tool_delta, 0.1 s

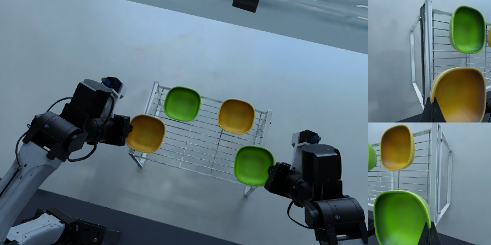R 206 824 155, -27 84 47, 89 40 -21, 2. L -137 831 261, 45 85 27, 89 -38 -26, 2. Camera 1057, 0 95 32, 100 0 0

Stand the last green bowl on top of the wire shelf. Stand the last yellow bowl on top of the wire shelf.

R506467518497503504498 L499536510501503497498
